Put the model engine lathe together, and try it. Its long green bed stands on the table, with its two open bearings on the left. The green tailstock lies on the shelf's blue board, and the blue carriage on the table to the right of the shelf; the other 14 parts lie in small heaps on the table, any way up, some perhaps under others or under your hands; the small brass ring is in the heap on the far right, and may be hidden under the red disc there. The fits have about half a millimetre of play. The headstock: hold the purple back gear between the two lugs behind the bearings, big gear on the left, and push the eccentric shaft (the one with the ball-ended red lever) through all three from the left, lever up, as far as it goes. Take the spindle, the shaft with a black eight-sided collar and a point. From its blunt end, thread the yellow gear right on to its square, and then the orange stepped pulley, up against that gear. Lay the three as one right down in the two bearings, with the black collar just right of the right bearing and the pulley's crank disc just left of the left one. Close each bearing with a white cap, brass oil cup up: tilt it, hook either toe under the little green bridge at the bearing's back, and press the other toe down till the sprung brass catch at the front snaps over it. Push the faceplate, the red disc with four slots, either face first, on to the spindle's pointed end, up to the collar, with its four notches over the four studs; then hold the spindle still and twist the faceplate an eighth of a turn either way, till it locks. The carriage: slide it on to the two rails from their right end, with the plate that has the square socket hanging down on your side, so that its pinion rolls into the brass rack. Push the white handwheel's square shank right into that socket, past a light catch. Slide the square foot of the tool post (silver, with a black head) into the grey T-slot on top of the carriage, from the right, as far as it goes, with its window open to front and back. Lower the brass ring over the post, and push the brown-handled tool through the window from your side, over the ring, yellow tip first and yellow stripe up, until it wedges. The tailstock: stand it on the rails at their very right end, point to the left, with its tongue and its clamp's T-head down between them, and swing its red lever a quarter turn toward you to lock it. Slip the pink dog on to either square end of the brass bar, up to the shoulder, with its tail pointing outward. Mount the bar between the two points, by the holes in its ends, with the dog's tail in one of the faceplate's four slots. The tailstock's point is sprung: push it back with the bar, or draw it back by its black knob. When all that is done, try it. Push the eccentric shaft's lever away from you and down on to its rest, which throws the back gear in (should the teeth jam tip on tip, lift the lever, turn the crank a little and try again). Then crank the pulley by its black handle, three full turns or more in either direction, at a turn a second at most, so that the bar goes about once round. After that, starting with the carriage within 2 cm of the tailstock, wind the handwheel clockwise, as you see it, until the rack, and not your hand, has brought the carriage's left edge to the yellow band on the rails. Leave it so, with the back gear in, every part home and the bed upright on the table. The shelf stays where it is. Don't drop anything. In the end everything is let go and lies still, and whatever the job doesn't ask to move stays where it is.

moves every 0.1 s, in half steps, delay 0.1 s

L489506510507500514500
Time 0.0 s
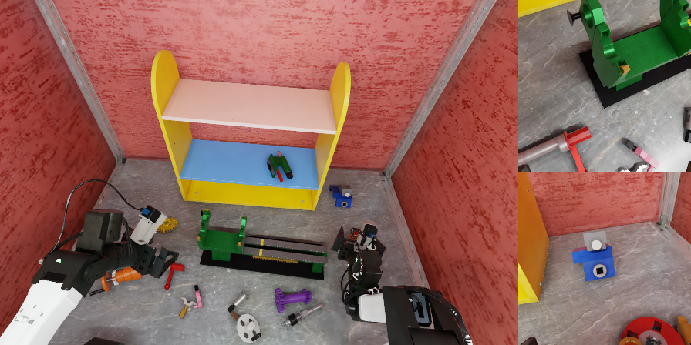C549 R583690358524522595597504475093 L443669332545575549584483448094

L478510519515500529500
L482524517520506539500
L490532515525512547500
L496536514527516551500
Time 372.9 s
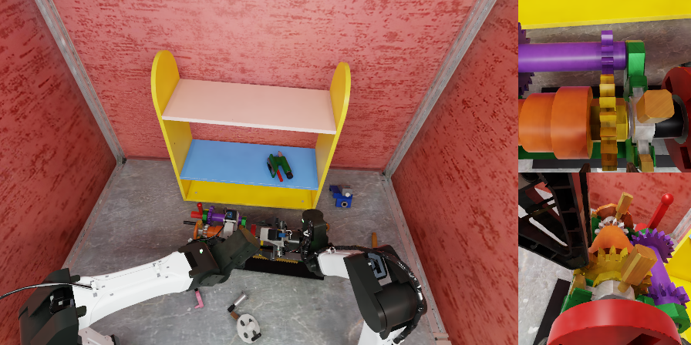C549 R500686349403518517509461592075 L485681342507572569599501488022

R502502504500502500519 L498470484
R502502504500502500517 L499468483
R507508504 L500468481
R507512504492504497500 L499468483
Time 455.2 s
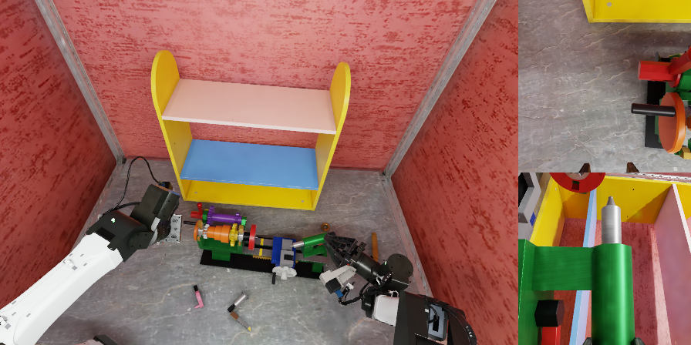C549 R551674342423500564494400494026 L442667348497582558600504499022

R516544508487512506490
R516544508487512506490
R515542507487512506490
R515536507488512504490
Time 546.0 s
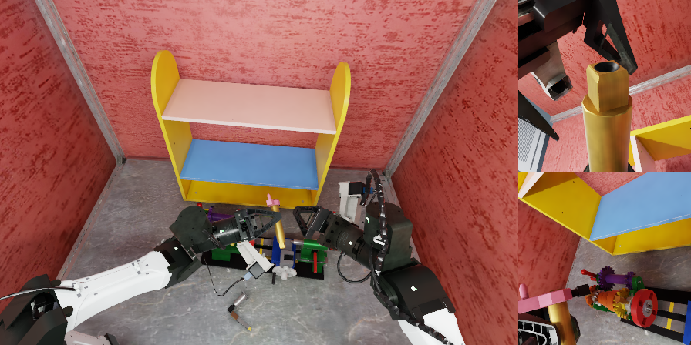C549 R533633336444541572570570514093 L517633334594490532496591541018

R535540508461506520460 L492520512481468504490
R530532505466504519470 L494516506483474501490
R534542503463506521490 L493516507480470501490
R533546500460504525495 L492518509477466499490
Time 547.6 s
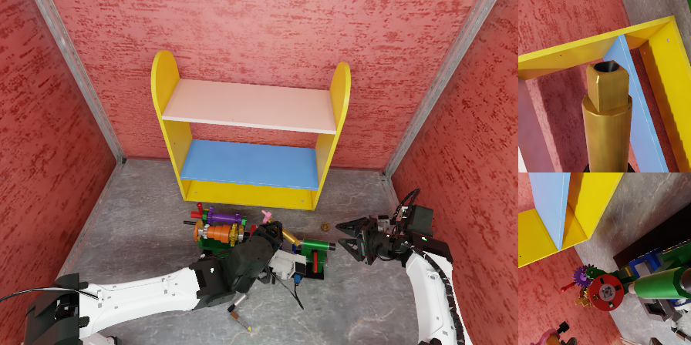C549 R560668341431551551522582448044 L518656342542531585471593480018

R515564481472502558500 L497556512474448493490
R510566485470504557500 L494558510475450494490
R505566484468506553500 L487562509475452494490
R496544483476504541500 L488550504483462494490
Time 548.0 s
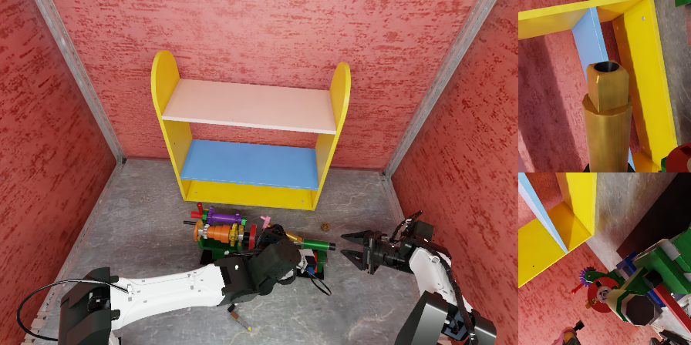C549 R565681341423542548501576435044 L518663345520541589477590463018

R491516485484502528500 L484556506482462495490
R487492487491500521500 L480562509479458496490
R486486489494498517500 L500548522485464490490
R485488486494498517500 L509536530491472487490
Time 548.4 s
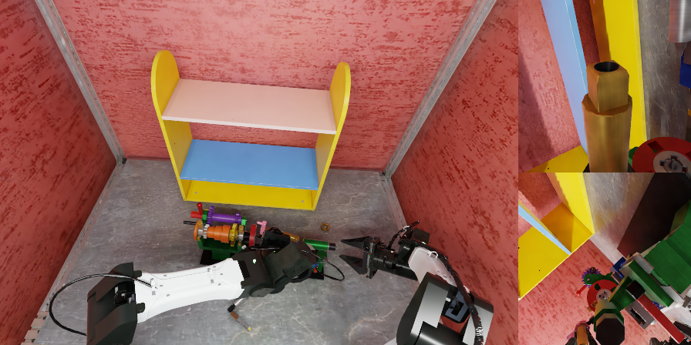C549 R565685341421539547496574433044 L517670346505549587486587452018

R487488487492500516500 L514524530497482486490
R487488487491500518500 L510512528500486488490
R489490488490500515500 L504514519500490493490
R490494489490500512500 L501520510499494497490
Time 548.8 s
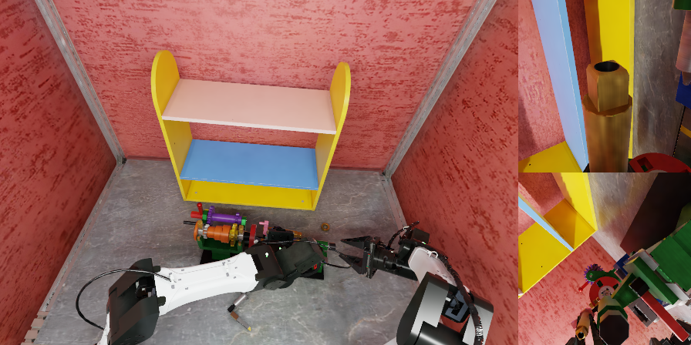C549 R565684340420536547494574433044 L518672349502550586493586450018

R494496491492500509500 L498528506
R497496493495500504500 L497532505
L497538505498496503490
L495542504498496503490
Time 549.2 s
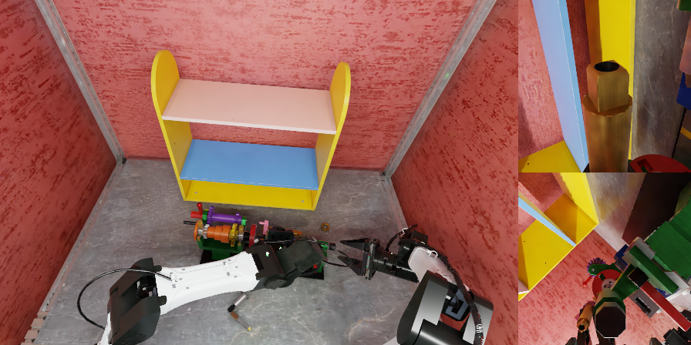C549 R564683339418535546491571430044 L518673349501551586493586449018

L497542505
R502498504 L497538505
R502498504 L498534506
L501526506
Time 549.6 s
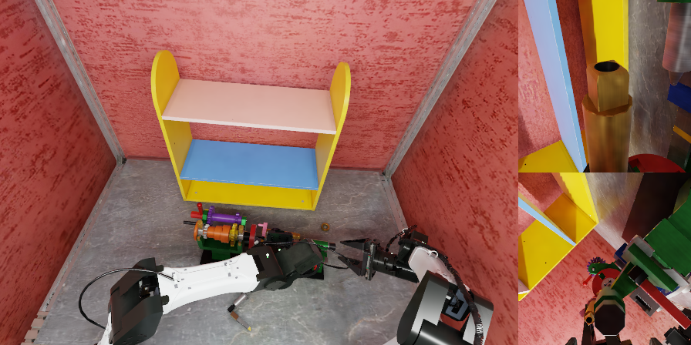C549 R564683339418535546491571430044 L517675349500551586491585449018

L501526506
L501526506
L501526506
L501522506
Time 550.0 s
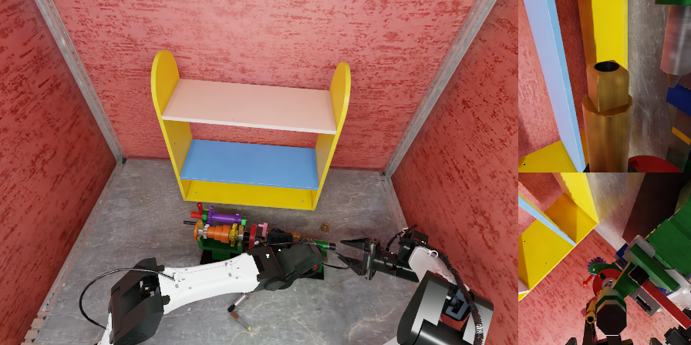C549 R564683339418535546491571430044 L518677349500551586492585449018

L500514504
L498504503
L499496502
L499496502
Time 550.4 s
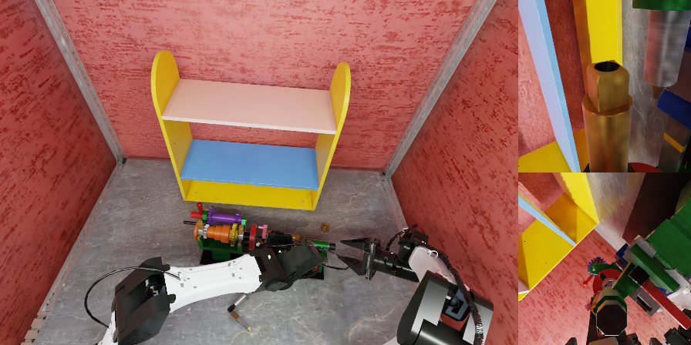C549 R564683339418535546491571430044 L518679350499552586493585449018

L500496500
L500496500
L500496500
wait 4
R504502517501504498500 L501502498
R510502533504508498500 L501506498
R509502530504508498500 L501508498
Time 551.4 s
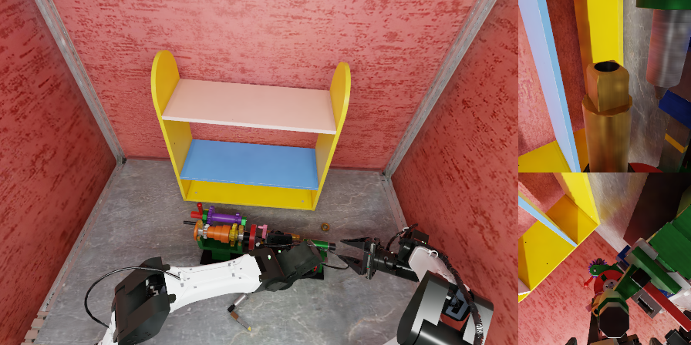C549 R565683341419535548490572431044 L518679350499551586493586449018

R493506515501502498500 L501510498
R477508499497496501500 L501512498
R467512488496494502500 L501514498
R468514484494494501500 L501514498
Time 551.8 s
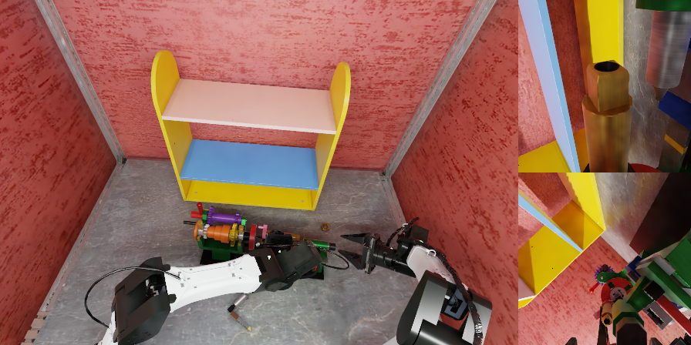C549 R564683344419534548490572432044 L518679350499551586493586449018

R471512482494496501500 L501514498
R478508486 L501514498
R480510490 L500518500
R483512494 L500524500
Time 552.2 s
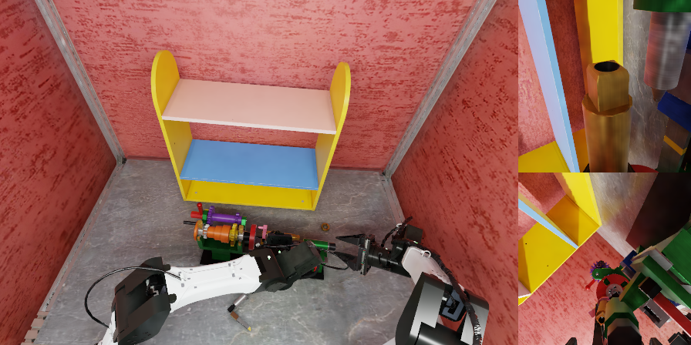C549 R561683343418534546491571431044 L518679350499551586494586449018

R481514497 L500522500
R482514498 L500518500
R485512497 L500514500
R489510495 L500514500
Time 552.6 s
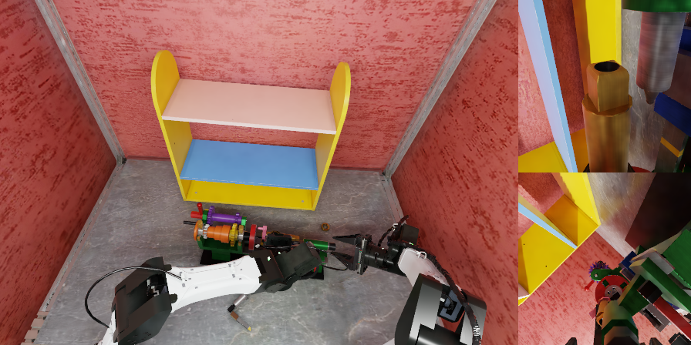C549 R559684343418534546491571430044 L518680350500551586494586449018

R493508493 L500514500
R494508491 L500514500
R492508490 L500514500
R492508490 L500510500
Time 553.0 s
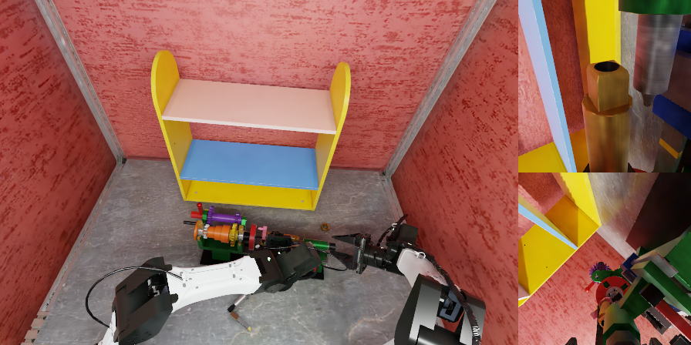C549 R559685344418535546490571430044 L518682350499551586493586449018

R494506491 L500506500
R496504495
hold
hold
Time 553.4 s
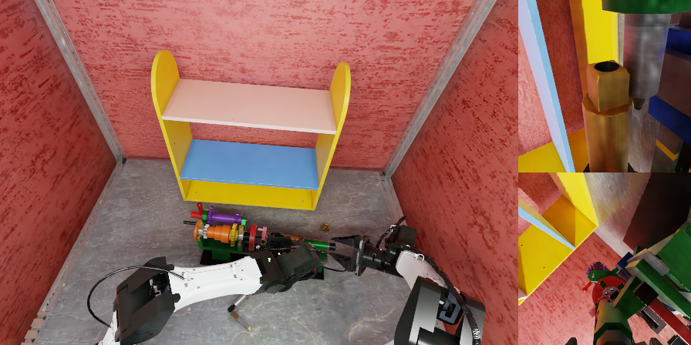C549 R558685342418535546491571430044 L517682350499551586493586449018

R500500500500498500460
R500500500502500501460
R500500500502500501477
R500500500500500500481
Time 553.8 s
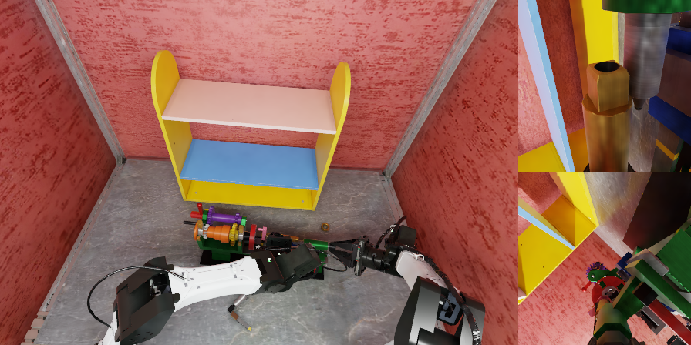C549 R558685342418535546491571430020 L517682350499551586493586449018

R500500500500500500480
R500500500500500500480
R500502493500498500490
R500502486500496500490
R507502485
R516502486
R519502486
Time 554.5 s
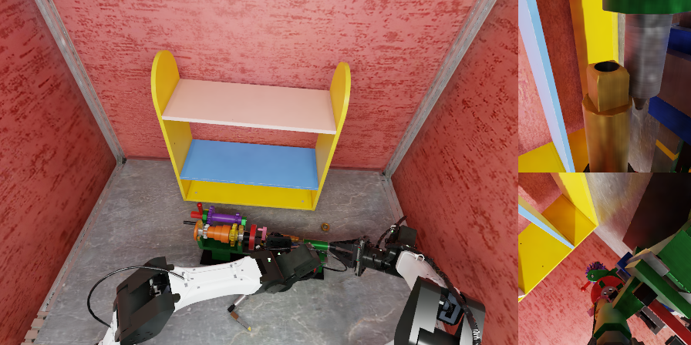C549 R559685342419535546492572431021 L517682350499551586493586449018

R519502486
R511502486
R509500489
R509502494499498502490
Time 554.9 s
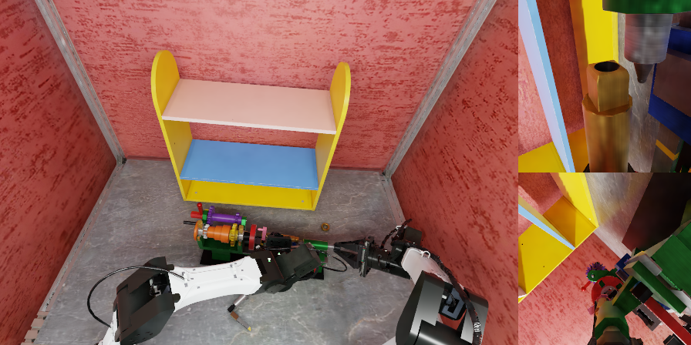C549 R562685342419535546492572431021 L517682350499551586493586449018

R512500496
R514500500499500502490
R514500500
R512500500
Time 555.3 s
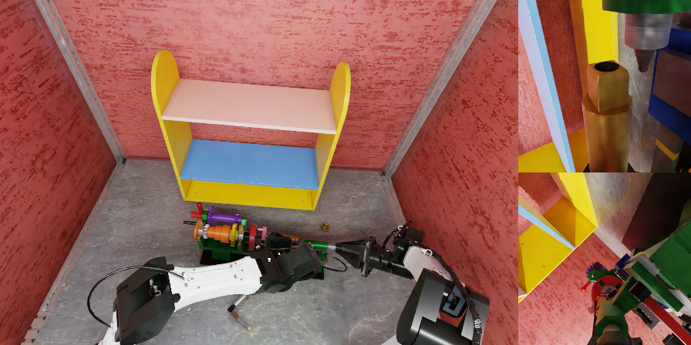C549 R563685342418535546492572431021 L517682350499551586493586449018

R510500499
R509500501
R507500500
R507500500
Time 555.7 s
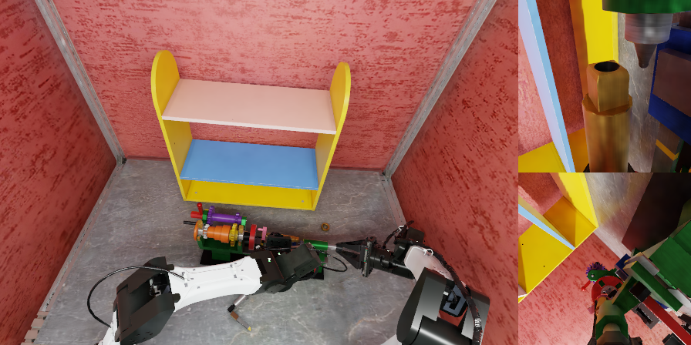C549 R563685342418535546492572431021 L517682350499551586493586449018

R507500500
R504500500
hold
hold
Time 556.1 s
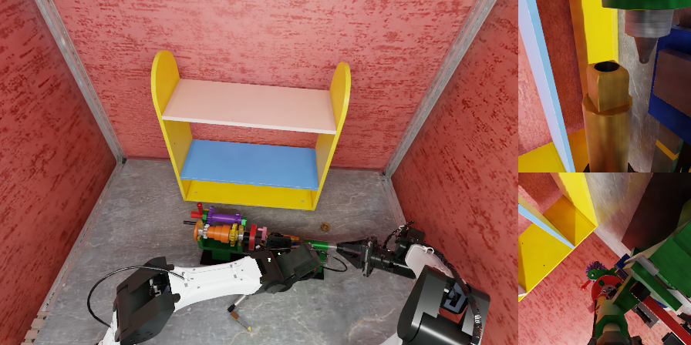C549 R563685342418535545493572431021 L517682350499551586493586449018

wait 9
L500504500
L498506499
L497510501
L497510501
L497508501
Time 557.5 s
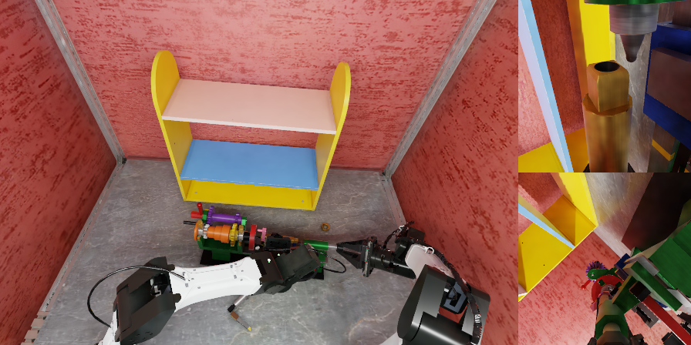C549 R563685342418535545493572431021 L517684350499551586492585449018

L499508502
L499506502
L499504502
L499502502
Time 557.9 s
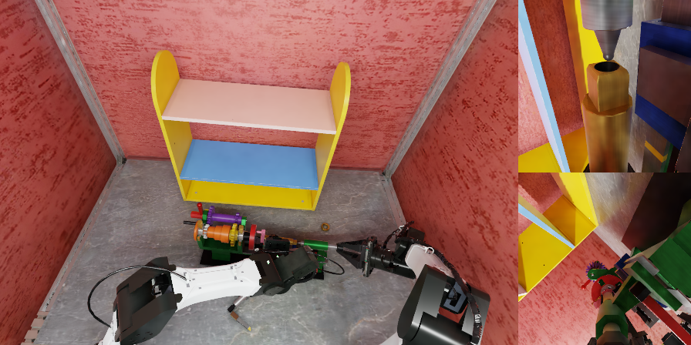C549 R563685342418535545493572431021 L517686349499551586492585449018

L500502500
hold
hold
hold
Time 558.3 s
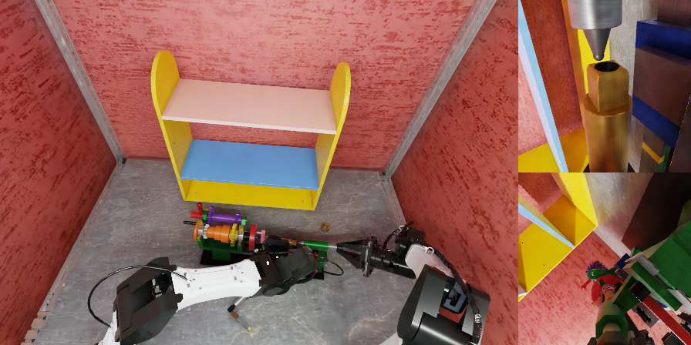C549 R563685342418535545493572431021 L516686349499551586492585449018

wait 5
L497500501
L497498501
L494498501
L494494501
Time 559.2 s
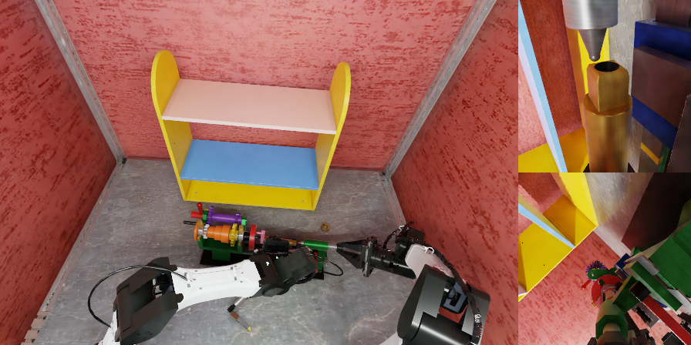C549 R563685342418535545492572431021 L516687349499551586492585449018

L493494503
L493490503
L492488505
L492486505
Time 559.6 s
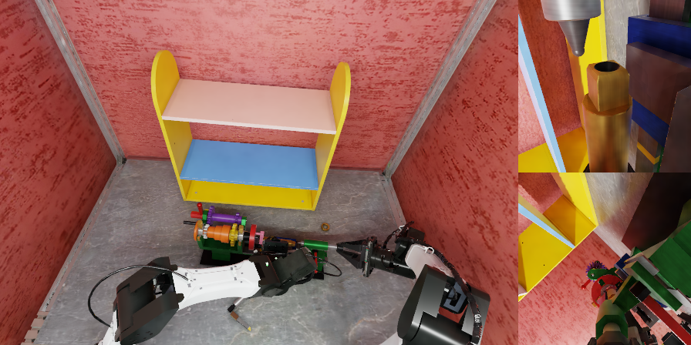C549 R563685342418535545492572431021 L515688349498552586492585448018

L495484504
L498480503
L495480504499498497490
L492480505
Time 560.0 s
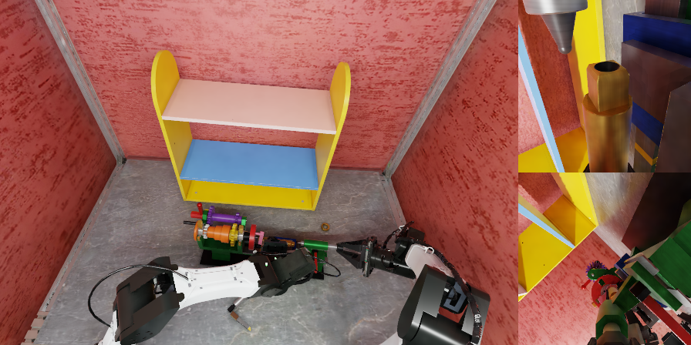C549 R563685342418535545492572431021 L515689350498552585491585448018

L491480503
L491480503
L488480504
L486480503
L486480503
L486482503
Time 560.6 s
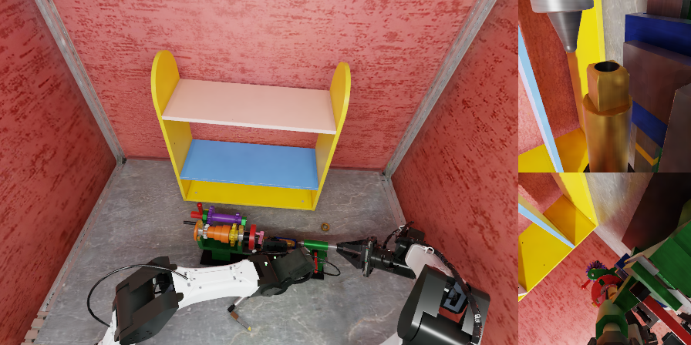C549 R563685342418535545492572431021 L515688350499552585492585448018

L486482503
L486482503
L486482503
L487486506
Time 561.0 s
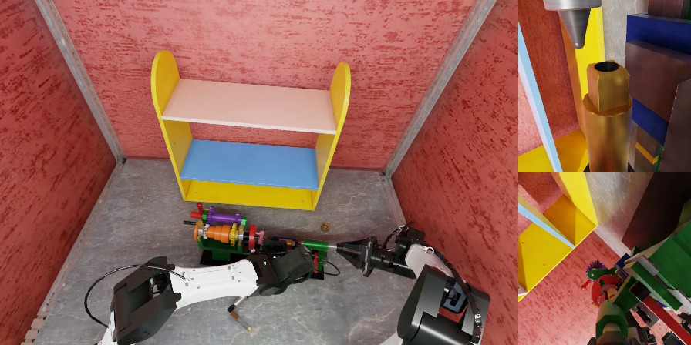C549 R563685342418535545492572431021 L515687350500553585493585447018

L491492503
L496500500
hold
hold
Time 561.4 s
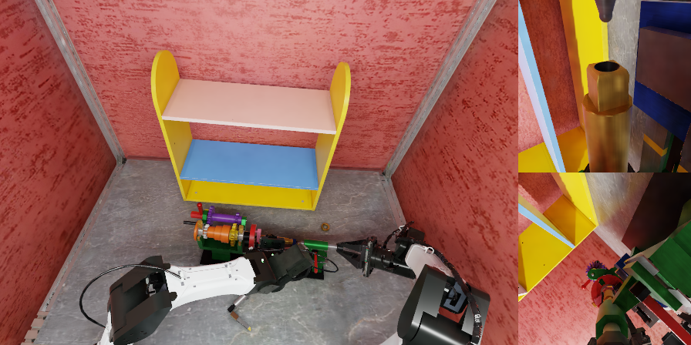C549 R563685342418535545492572431021 L514686350499553585493584447018

hold
R504500505497504501490
R504500512
R497500512
R489500514500504500490
R482500510
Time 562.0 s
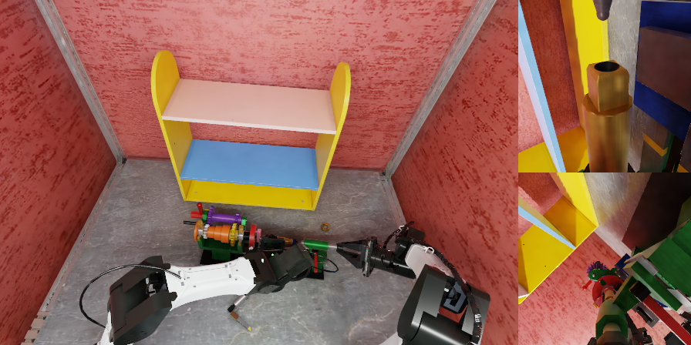C549 R563685342418535545491571430021 L514686350499553585493585447018

R477500507
R480500506
R481500507
R484500506
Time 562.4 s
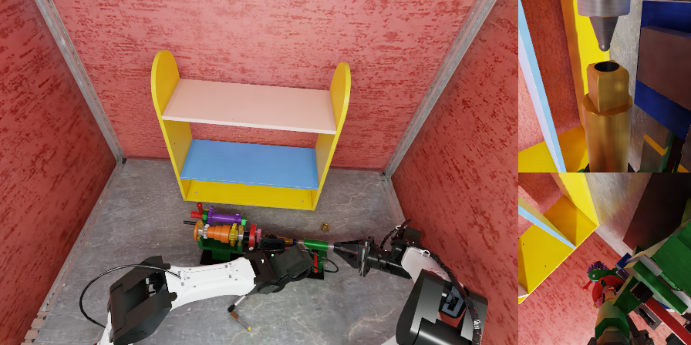C549 R561685342418534546491571430021 L514686350499553585493585448018

R482500503501500498490
R481500500
R484500499
R486500500
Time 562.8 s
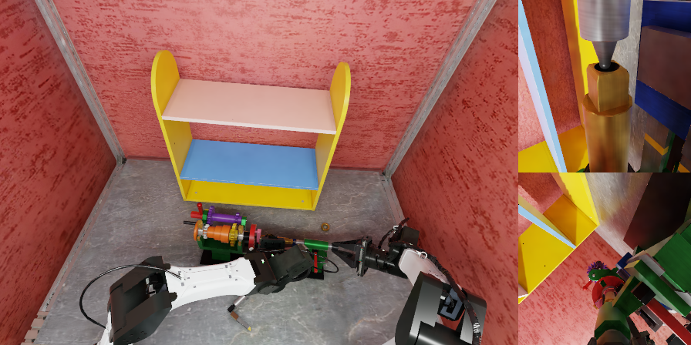C549 R560685342418534546491571430021 L514686350499552585493585448018

R488500500
R488500500
R489500498
R491500499
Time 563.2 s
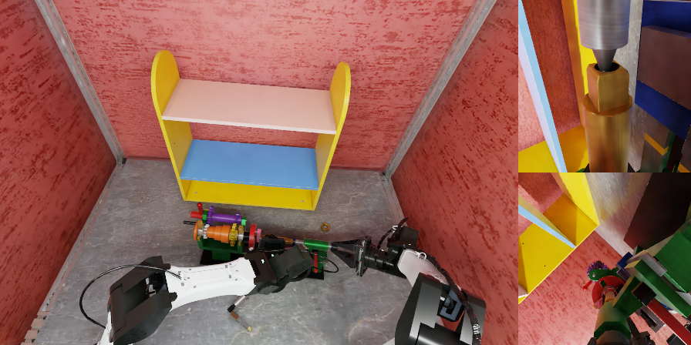C549 R559685342418534546491571431021 L514686350499552585493585448018

R493500500
R496500500
hold
R500502500
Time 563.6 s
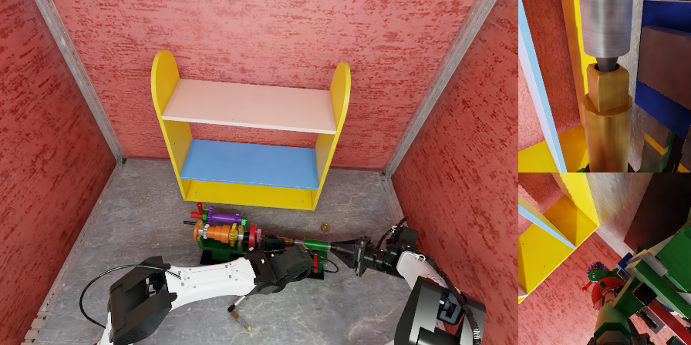C549 R559685342419535547491572431021 L514686350499552585493585448018

R504502500
R504502500500502500532
R503502502500500500532
R502502501500500500526
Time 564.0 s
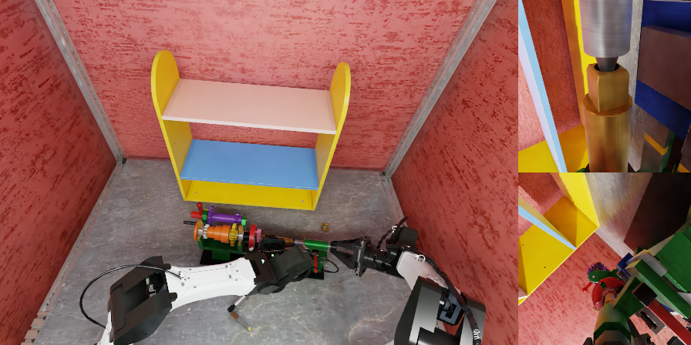C549 R559686342419535547490571430051 L514686350498552585493585448018

hold
hold
hold
hold
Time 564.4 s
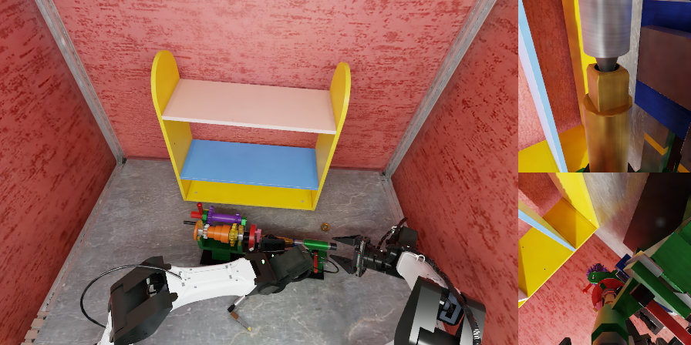C549 R559686342419535547490570430051 L514686350498552585493585448018

hold
hold
hold
R496496476499494502500 L499500502500500500524
R493496455495488504500 L499500502500500500524
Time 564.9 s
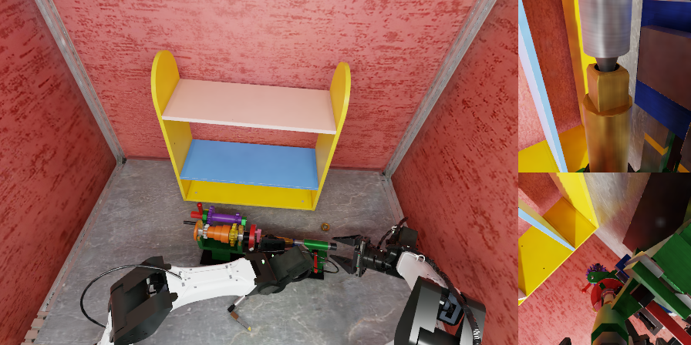C549 R559686342419535546492572431051 L513686350498552586493585448021

R492494450492488505500 L500502500500500500520
R508490469495494504500 L509508497495506497500
R518488487498500503500 L513512494492508495500
R525488497498504503500 L514512493492506495500
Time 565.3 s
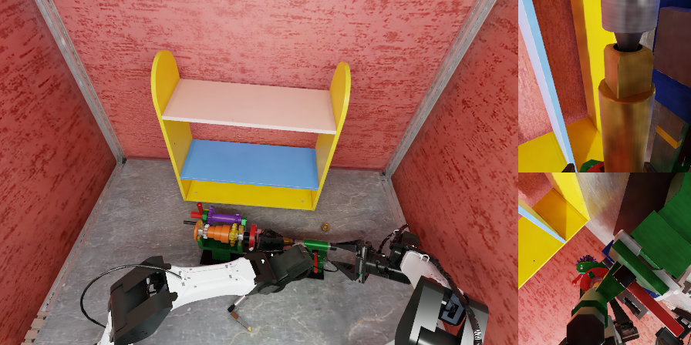C549 R560685337417536543495571430051 L512684351495549587492587451040

R524490503498504503500 L513512494493506493500
R521490504 L510510495494504494500
R518492505498504503500 L508506495496504495500
R517492504498504503500 L504504498
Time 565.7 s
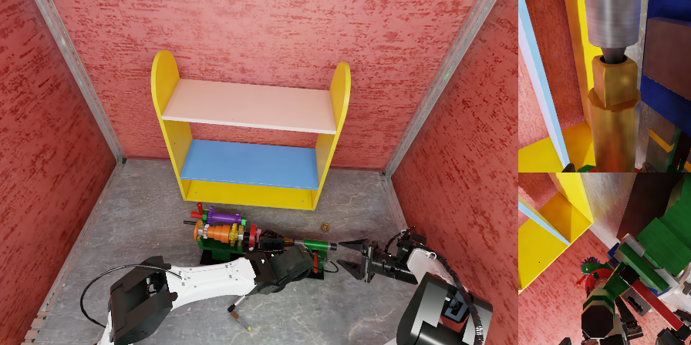C549 R563684338418536545494572431051 L513685350498551586492586449040

R517492504498506503500 L503502499
R518490505498506503500 L500500500
R514492504498504503500
R509494504
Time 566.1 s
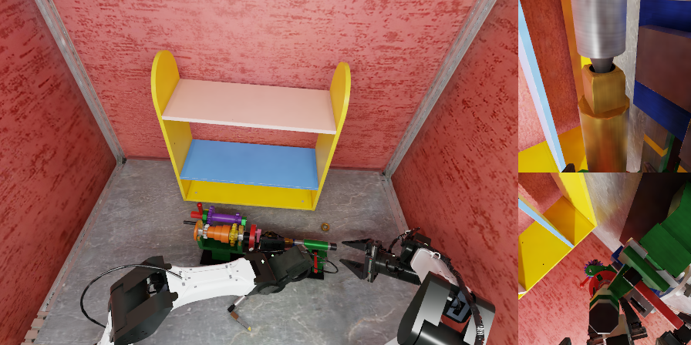C549 R566683338419536547492573432051 L514686350499552585493585448040

R503496502497502505500 L500496500
R503498502495502504500 L500494500
R503498502495502504500 L500496500
R503498502495502504500 L500494500
R502498501495502504500 L500496500
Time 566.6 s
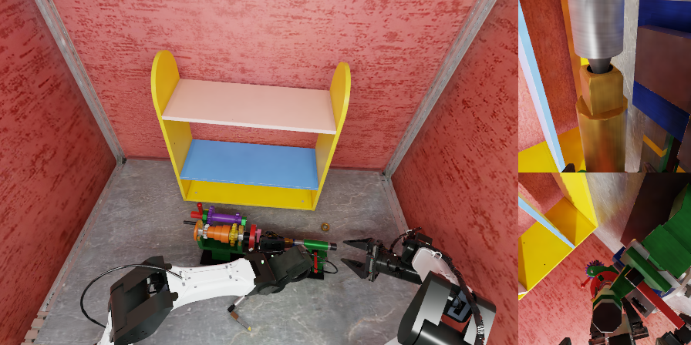C549 R566683338419536547492572431051 L513686350499552585493585448040

R503498499 L500496500
L500496500
L500496500
L500496500
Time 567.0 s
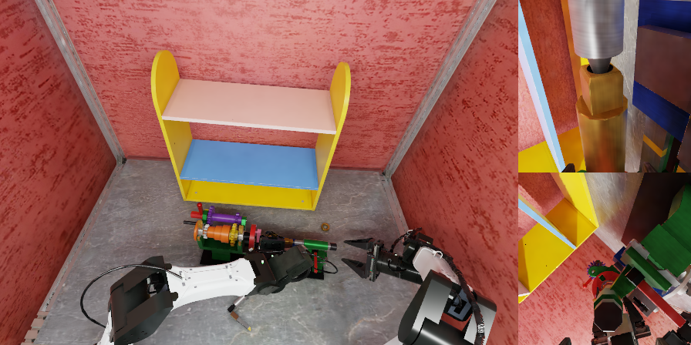C549 R566683338419536547491571430051 L513686350499552585493585448040

L500496500
L500496500
L489496488499496502500
L480496475498494506500
L479498448488494504500
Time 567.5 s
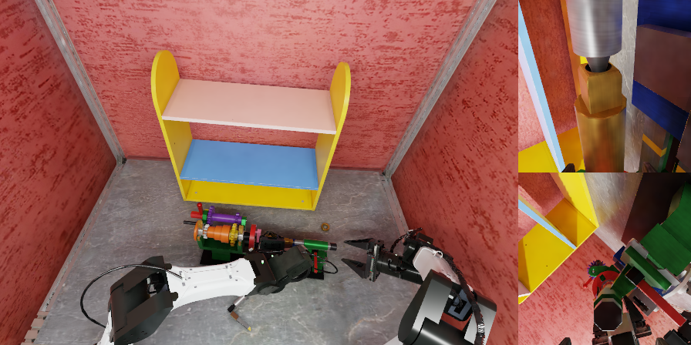C549 R566683338419536547491571430051 L512687350497553585493585447040

L483496423479498499500
L492496428481500497500
L494492427472500489500
L494496427460498484500
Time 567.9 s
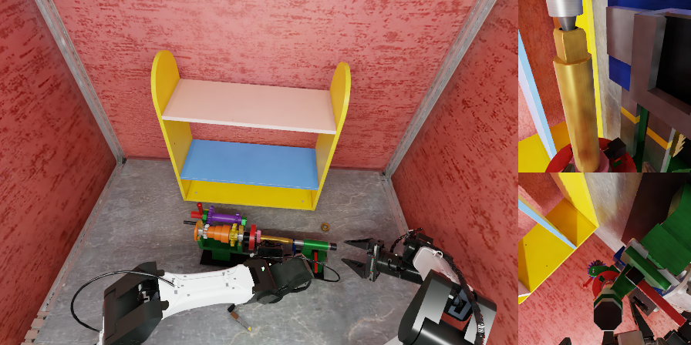C549 R566683338419536547491571430051 L511686341497557582493582443041

L490502434454492480500
L486508436449488479500
L477522443447484483500
L469534445445480486500
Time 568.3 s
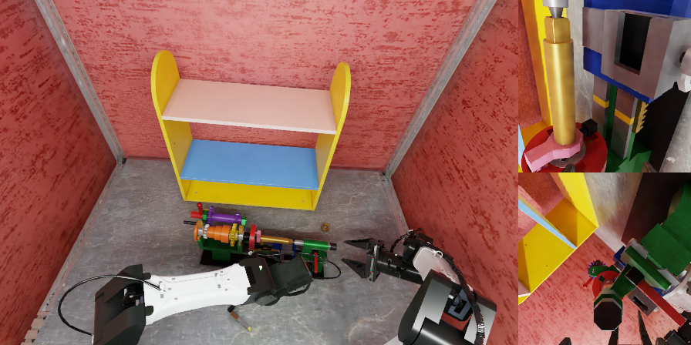C549 R566683338419536547491571430051 L510685333501573568504568427041

L462536447445474489500
L458532454448468488500
L456526457450464489500
L456522457453462489500
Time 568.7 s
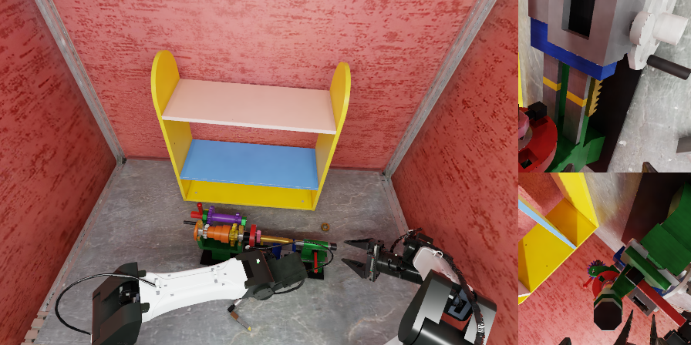C549 R566683338419536547491571430051 L505690327498587550518550415041

L457518456453462491500
L458512454453460491500
L461510449453460491500
L464508446452460493500
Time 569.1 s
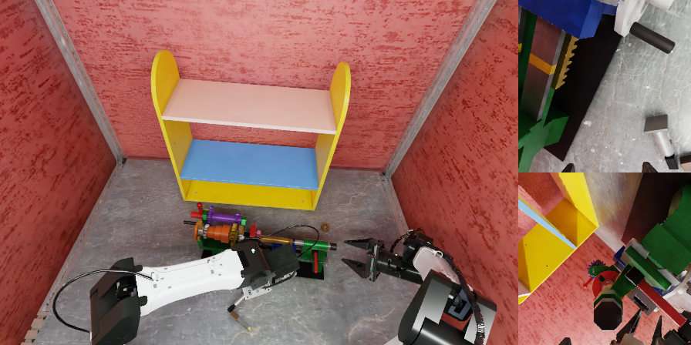C549 R566683338419536547491571430051 L499693323495595532536532412041

L467508443454460494500
L472506444454462497500
L476504452463470498500
L480502457467474500500
